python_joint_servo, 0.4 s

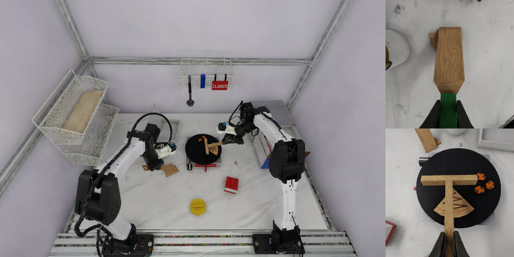R joints 10 128 116 -73 -39 -82, 429 -118 132, -4 63 -77, 100 7 0, 11. L joints -14 93 74 -65 6 42, 298 208 115, 7 -13 -99, -83 -55 2, 17. Camera -126 54 890, 65 -1 -76, 0 -100 1
right.servo_j([0.174, 2.238, 2.023, -1.271, -0.681, -1.424])
right.gripper.move(0.011)
left.servo_j([-0.244, 1.627, 1.286, -1.126, 0.113, 0.726])
left.gripper.move(0.017)

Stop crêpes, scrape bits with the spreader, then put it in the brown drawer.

right.gripper.move(0.000)
left.servo_j([-0.178, 1.629, 1.287, -1.162, 0.083, 0.945])
left.gripper.move(0.000)
